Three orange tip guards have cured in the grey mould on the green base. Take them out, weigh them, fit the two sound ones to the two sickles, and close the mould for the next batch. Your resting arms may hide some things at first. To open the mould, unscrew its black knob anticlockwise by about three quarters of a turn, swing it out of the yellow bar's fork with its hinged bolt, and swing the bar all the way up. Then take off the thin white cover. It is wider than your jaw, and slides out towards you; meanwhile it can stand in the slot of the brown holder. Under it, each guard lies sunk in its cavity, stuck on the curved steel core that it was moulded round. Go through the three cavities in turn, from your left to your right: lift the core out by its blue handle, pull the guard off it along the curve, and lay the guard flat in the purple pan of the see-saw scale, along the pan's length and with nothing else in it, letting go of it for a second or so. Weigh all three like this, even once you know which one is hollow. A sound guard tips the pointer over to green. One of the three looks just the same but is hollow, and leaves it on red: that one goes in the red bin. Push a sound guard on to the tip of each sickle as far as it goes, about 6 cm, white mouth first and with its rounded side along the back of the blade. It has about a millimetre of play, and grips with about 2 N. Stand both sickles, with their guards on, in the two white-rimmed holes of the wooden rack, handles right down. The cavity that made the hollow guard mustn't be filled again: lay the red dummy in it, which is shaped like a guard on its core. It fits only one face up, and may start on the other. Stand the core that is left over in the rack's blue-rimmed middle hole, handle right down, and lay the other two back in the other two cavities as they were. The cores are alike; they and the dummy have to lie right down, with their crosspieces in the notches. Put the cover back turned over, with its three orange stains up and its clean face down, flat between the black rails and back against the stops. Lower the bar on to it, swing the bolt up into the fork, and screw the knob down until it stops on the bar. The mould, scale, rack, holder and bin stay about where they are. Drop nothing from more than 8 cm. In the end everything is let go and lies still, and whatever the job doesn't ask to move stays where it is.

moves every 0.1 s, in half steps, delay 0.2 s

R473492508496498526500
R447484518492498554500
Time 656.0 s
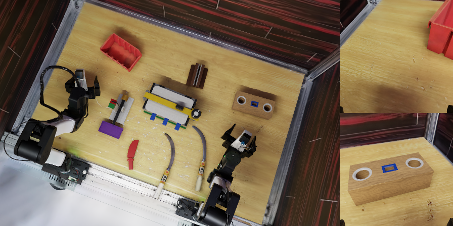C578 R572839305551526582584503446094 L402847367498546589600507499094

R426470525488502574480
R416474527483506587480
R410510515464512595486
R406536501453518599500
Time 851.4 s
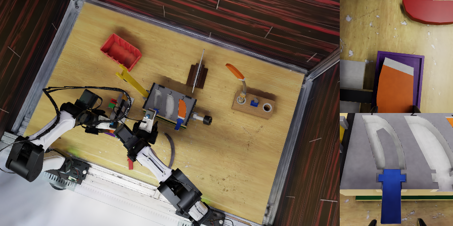C578 R476845318532565569592497460037 L429852311546587485474497404031

R490458498506500504500 L502492504
R492462502506500504500
R490464502506500504500
R491464504506500504500
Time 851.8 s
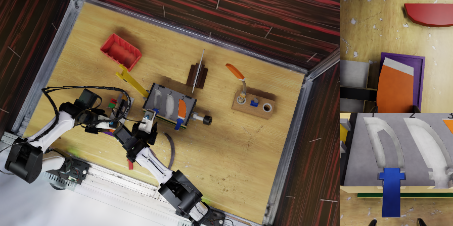C578 R476844317532565569592496460037 L429850311547587486474499404031

R491464504506500504500
R493468503506500504500
R496480502
R500494500
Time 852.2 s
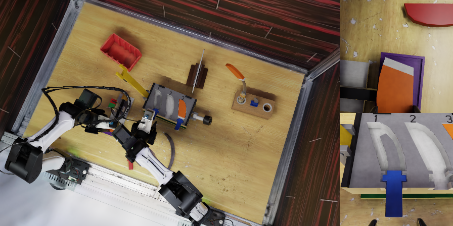C578 R475841317532564570592498460037 L429850311547587486474499404031

hold
R500504500
R500504500
R500504500
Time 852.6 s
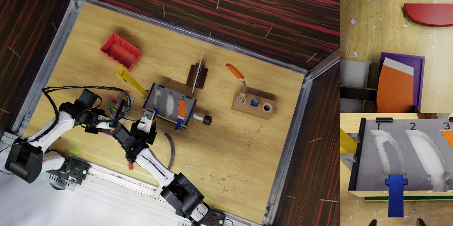C578 R475839317531563571592499460037 L429850311547587486474499404031

R498504501
R498504501
R498504501
R498504501
R500504500
R500504500
R500504500
R500504500
R500504500
hold
R500504500
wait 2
L498462501
L496422502500498500490
L473396523504484498490
L445392538504470500490
R500504500 L417416555497448499490
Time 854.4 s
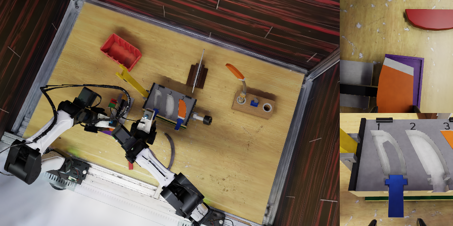C578 R475839317531563571592499460037 L430844313548587488474501403031

L414434566494440496490
L440464589493434490490
L469482611495430485490
L504506630496434482490
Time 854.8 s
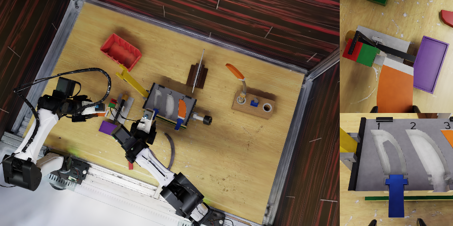C578 R475839317531563571592499460037 L418829326551586507502506400031

L524516649500434480490
L534516662505436482490
L539510671509436487490
L545506675512438492490
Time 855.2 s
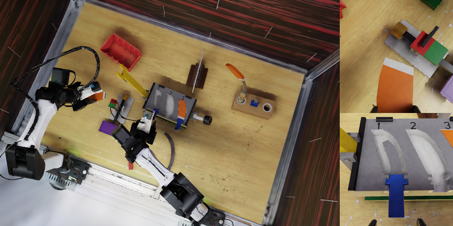C578 R475839317531563571592499460037 L417832342552584518533500406031

L547504674514438496490
L546506673515434500490
L545506671516430501490
L544506669518428505490
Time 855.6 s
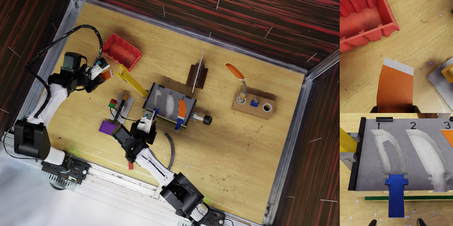C578 R475839317531563571592499460037 L424836365547582532557499418031

L543504667520426506490
L542504665521422508490
L541504662524420509490
L521500614519438507490
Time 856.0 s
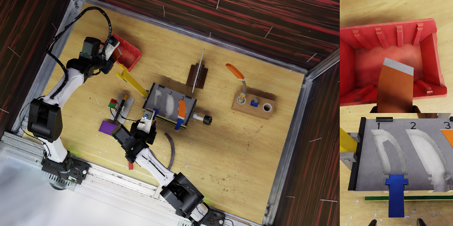C578 R475839317531563571592499460037 L434839389533581548578505438031

L497500561513456505490
L477500522507472506490
L479496516506482504490
L485496516506486504490
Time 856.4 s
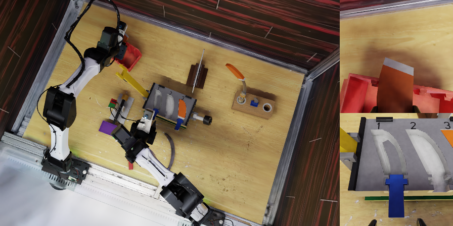C578 R475839317531563571592499460037 L441840404519578559590510458031

L487496515506488504490
L492496512505492502490
L494496511504496500490
L500496509
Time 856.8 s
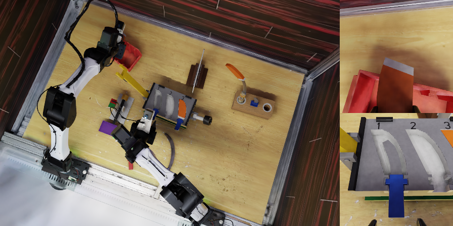C578 R475839317531563571592499460037 L439840404514578561592512463031

L503498507
L504500505
L502502504
L503504501
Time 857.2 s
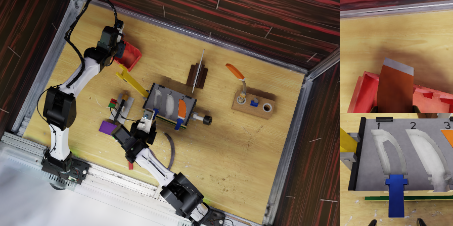C578 R475839317531563571592499460037 L438839405513577562593513465031

L502504499
hold
hold
hold
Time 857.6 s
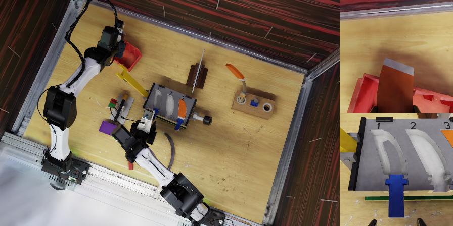C578 R475839317531563571592499460037 L438840406513577563593513465031

L505500496495480485490
L506500493490458467490
L507500490484440455490
L505500487479432448490
L505506482477428445490
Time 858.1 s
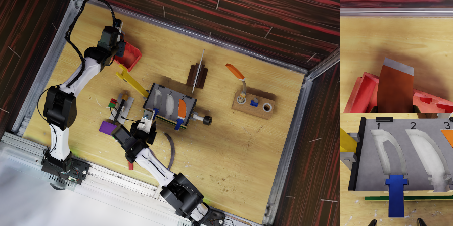C578 R475839317531563571592499460037 L439839406513577563597504474031

L507510477474426444490
L508514474472426444490
L509512476472426444490
L511510475473426442490
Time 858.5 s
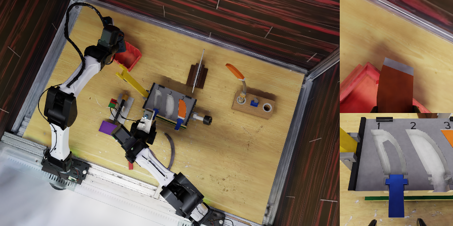C578 R475839317531563571592499460037 L439838406513578561597477509031

L510512474473426442490
L512514473472426443490
L512512473472428444490
L513514474473430446490
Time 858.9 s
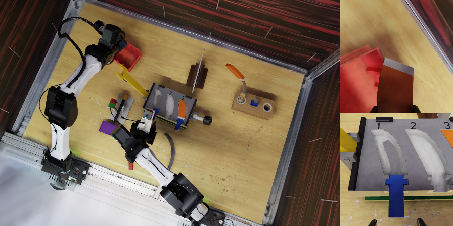C578 R475839317531563571592499460037 L440838404513580558578455544031

L510520474474434448490
L509536476477448460490
L507552477481462469490
L505574478485476482490
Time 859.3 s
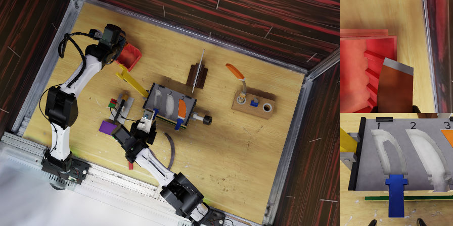C578 R475839317531563571592499460037 L441838403516581556545443569031

L503592479487486491490
L503570483491494495490
L505544487495498498490
L506518489
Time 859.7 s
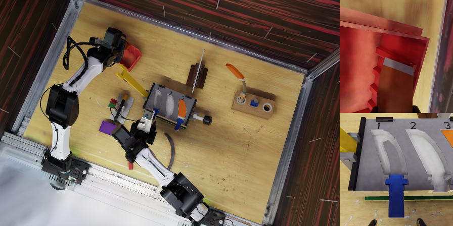C578 R475839317531563571592499460037 L442847402516582554529443577031

L506508489
L504512485
L503514483494500501490
L501512484494502501490
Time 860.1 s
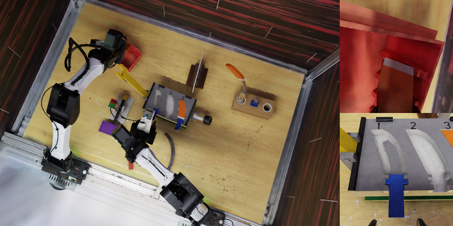C578 R475839317531563571592499460037 L442849403517582555528442577031

L499510487
L498506490
L498502495
L498500496
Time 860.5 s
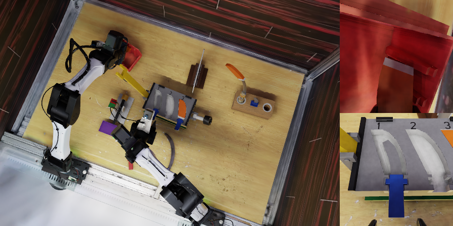C578 R475839317531563571592499460037 L443850401517583554528444578031

hold
hold
hold
L498496501
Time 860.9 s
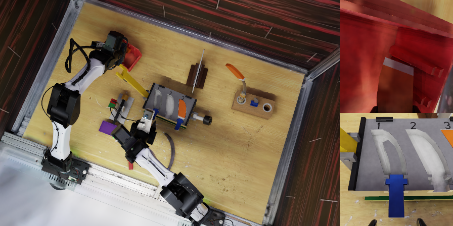C578 R475839317531564571592499460037 L442851400517583552529445578031

L498496501
L499496503
L499496503
L499496503
L499496503
L499496503
L499496503
L501496502
L499496503
L499496503
R536478501493502499500 L499496503500498500514
R571458501485504496500 L501496502500500500512
R599436501479504497500 L501496502502500499511
R615414502477504497500 L501496502
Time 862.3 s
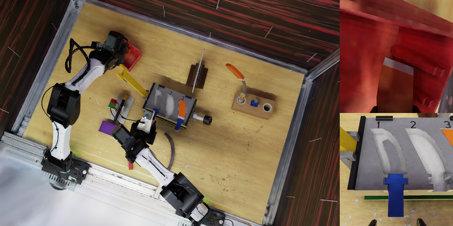C578 R476839317532565569592498460037 L442851400517584552529445579036

R611406498478500499500 L501454502
R602408497476496500500 L501412502
R601414496477494502500 L491392476500510504500
R600414494477492502500 L480390446499522507500
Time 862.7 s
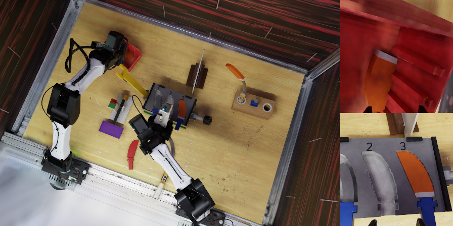C578 R494830318537571560589491455037 L442850400517584552529446579042

R566436490484492503500 L462418398493536514500
R528456489490490502500 L454452369490548518500
R501474488495490502500 L454482352488552521516
R494478492497492503500 L456490351490554522516
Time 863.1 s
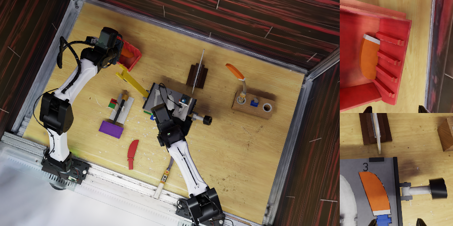C578 R510821319538577551588487455037 L440832393521583552538444574042

R495474498502494504500 L465488356494552520508
R496472502504496505500 L473486354497550521500
R497472503506498504500 L482490354498550521500
R498478501505500502500 L492498348499550522500
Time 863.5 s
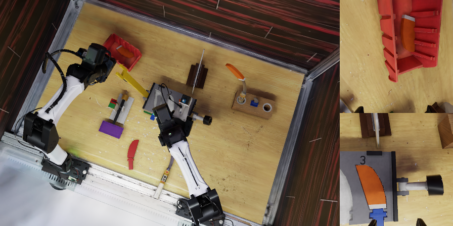C578 R510821318536579549590485458037 L432828370524587543559452565057

R500486500 L500510346498550525500
R500496500 L504516349499548527500
L511526354501546530500
L512536358502544534500
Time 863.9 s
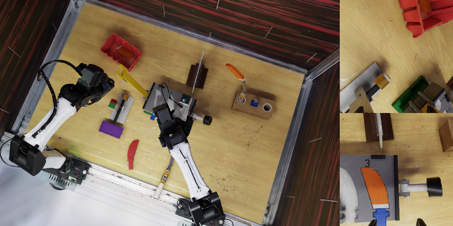C578 R510818318534579551590487459037 L433824347528588538577456546057

L518546366504544538500
L519554373507542539500
L521558383509540540500
L524562388509538540500
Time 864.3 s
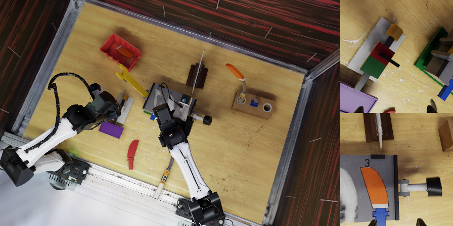C578 R510818318534579551590487459037 L439827322527591532592466521057

L527564395511538539500
L529572399512536541500
L529576399515538542500
L530572403516538539500
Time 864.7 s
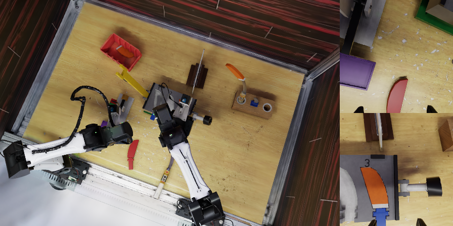C578 R510818318534579551590487459037 L448835301521594528598481492057

L518544443514524526500
L505518482513508514500
L493502510511498506500
L491498515509496505500
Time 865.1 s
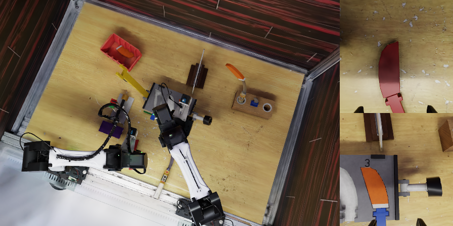C578 R510818318535579551590487459037 L453845284511595528595498469057

L491500513507496506500
L491500513507496506500
L490502511507496506500
L490504507504498505500
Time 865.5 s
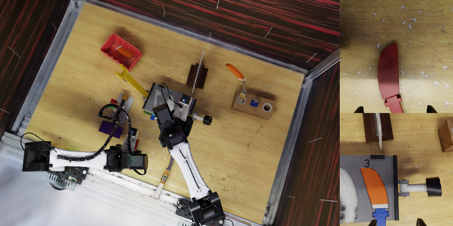C578 R510818318535578551590487459037 L454845285511595530595498470057

L493506503
L496504502
L496506500
L497504499
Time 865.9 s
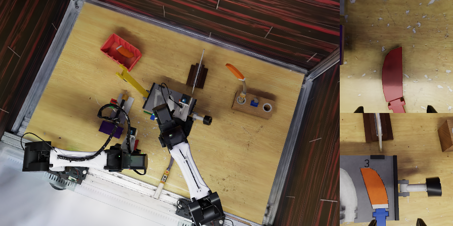C578 R510818318535578551590487459037 L453845286510594532596500471057

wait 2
L497532503
L496554506
L497560508498498501500
L506554508
